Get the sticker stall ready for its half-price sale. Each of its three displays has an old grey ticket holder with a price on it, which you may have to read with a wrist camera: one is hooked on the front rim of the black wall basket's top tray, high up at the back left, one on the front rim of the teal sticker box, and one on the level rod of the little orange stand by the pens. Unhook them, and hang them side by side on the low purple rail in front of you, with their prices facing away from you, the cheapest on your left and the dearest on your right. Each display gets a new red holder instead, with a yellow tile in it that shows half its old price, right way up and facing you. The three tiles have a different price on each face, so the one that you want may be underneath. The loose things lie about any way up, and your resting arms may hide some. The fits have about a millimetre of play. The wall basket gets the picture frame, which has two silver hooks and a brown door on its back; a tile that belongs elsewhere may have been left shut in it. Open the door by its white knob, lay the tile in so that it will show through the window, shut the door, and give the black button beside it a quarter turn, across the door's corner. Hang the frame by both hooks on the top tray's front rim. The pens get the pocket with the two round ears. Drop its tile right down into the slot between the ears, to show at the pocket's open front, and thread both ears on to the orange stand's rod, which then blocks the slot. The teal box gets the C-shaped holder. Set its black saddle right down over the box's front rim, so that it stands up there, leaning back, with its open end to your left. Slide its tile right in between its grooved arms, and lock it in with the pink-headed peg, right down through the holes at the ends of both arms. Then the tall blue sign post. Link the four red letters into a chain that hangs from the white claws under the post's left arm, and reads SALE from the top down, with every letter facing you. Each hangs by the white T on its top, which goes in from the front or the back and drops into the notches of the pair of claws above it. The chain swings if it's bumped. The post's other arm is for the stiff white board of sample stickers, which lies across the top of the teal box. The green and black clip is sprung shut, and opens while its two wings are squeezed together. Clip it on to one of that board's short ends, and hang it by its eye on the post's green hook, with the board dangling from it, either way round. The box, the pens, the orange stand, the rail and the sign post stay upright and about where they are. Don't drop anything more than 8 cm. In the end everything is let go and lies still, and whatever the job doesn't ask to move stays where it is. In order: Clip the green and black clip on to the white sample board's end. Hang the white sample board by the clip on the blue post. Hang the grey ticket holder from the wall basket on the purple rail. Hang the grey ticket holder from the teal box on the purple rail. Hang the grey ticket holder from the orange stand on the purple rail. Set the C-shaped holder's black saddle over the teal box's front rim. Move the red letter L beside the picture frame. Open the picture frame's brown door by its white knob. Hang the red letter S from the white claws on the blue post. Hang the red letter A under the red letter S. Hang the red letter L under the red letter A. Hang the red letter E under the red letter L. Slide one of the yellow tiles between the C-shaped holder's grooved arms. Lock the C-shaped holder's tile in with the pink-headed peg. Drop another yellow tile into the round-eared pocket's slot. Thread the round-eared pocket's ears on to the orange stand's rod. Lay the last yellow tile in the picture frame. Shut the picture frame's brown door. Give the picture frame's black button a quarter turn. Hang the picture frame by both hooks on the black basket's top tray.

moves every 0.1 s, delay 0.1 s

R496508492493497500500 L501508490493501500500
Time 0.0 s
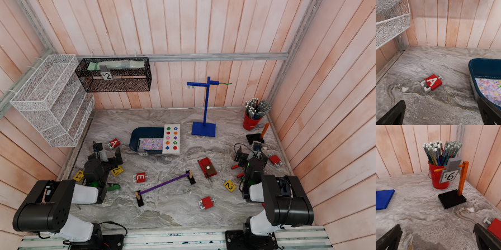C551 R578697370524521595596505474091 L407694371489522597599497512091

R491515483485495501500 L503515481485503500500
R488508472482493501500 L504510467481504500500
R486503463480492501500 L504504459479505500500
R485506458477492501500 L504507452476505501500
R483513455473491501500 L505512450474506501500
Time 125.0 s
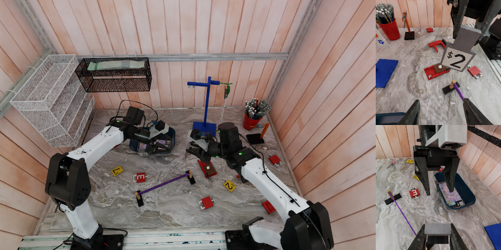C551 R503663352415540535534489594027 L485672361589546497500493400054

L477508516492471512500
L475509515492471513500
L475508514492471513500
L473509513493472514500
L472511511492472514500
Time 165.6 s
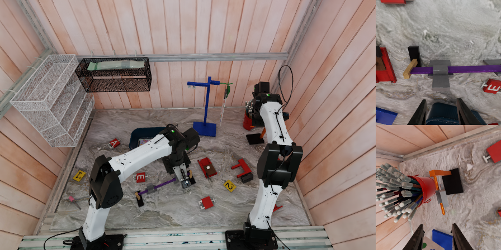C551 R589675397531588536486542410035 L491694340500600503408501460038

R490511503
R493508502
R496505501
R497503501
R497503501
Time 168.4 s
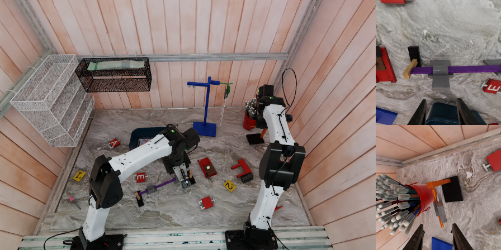C551 R594678397534587536486543411035 L491694340500600503408501460038

hold
R502505503502498501500
R504508506504499501500
R505514506504499501500
R505515508504499500500
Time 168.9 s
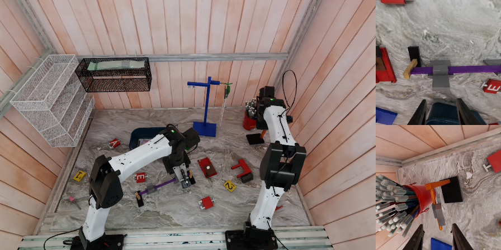C551 R595680397533587537486543411035 L491694340500600503408501460038

R505514507504499500500
R504510508504499500500
R503505507504499500500
R504503508503500500500
R503503507
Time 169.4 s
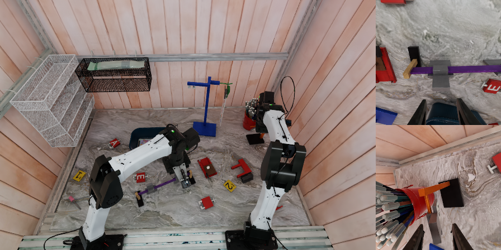C551 R596686398533586539487545412035 L491694340500600503408501460038

R504506507
R504509507
R504510506
R502511505
R501512504
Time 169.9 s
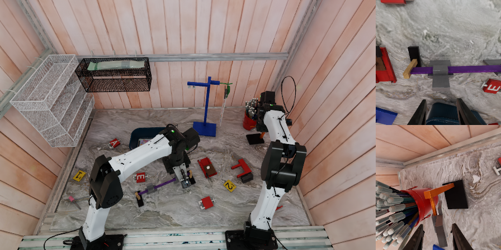C551 R597685399534584542486548413035 L491694340500600503408501460038

R501512503
R501512502
R500513502
R500512502
R500512502
R500508501
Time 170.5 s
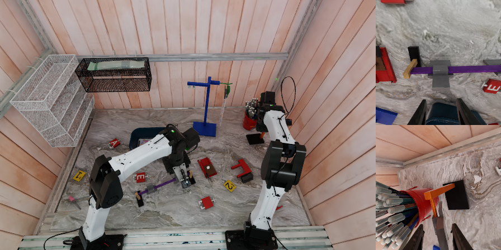C551 R597687400533585541487547413035 L491694340500600503408501460038

R500503500
hold
R501498500
R500498500
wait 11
R500499500501500500471
R500498500501500500472
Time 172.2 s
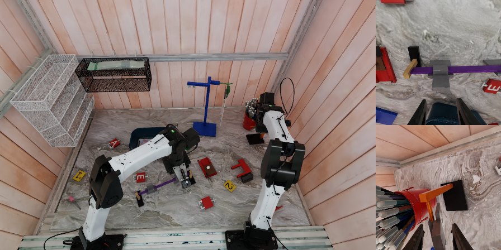C551 R598689400532586540486546412027 L491694340500600503408501460038

R500499500500500500487
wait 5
R500497498
R500494497
R499487494
R499479491
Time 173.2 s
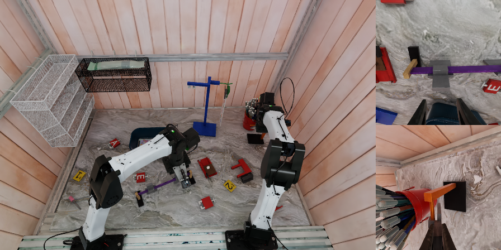C551 R598688400532585541487547412010 L491694340500600503408501460038

R499473489
R499467487
R499463486
R500460487
R501469491
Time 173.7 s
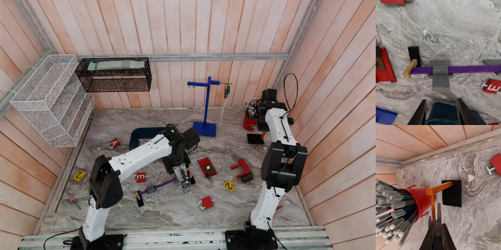C551 R597681397532586539487545411010 L491694340500600503408501460038

R501479494
R501487498
R501490500
R501490501503499500500
R501489502504499499500
